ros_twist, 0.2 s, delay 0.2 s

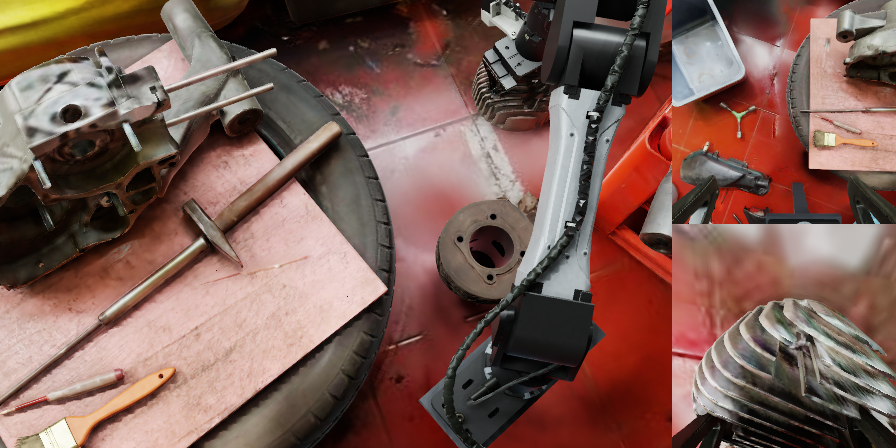R 306 -618 60, 3 2 -100, -16 -99 -2, 82. L 272 296 522, 46 2 -89, -1 -100 -2, 93. Camera 36 -21 1026, 26 -22 -94, -64 -76 0

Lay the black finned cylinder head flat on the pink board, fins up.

right_twist: {linear: {x: -0.001, y: -0.004, z: -0.001}, angular: {x: -0.01, y: 0.00, z: -0.02}}
right_gripper: {position: 0.043}
left_twist: {linear: {x: 0.000, y: 0.000, z: 0.000}, angular: {x: 0.00, y: 0.00, z: 0.00}}
left_gripper: {position: 0.093}
